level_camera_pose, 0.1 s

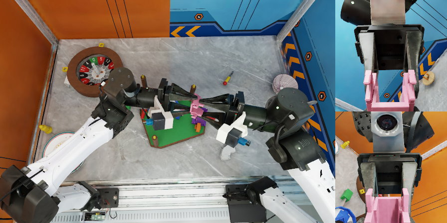R 93 470 190, -96 11 25, 6 -81 58, 34. L 66 478 205, 99 -2 -15, -7 81 -58, 33. Camera 837, 0 93 36, 100 0 0
R523617297404511525506419558034 L516620301599498485493581442033

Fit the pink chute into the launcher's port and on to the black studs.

R523617297404511525506419558000 L516620301599498485493581442048
